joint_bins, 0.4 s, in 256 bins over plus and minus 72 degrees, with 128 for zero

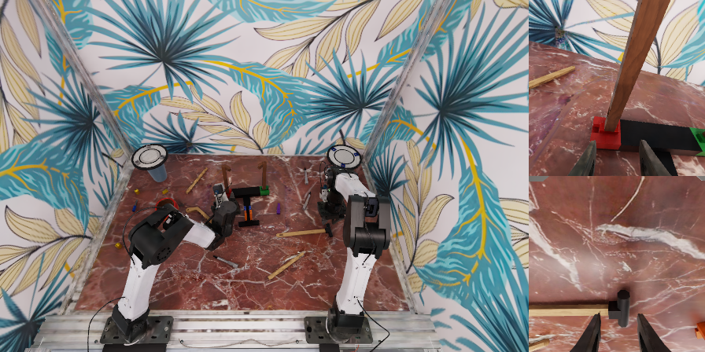R joints -4 119 88 -65 2 -10, 361 -333 41, -13 -3 -99, 11 -99 2, 36. L joints -39 125 56 50 -40 -26, 462 71 69, 96 5 -26, 11 -97 22, 38. Camera -110 -60 911, 63 -2 -78, 0 -100 2

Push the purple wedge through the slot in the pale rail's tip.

128 128 128 127 129 128 98 128 128 128 128 128 128 108
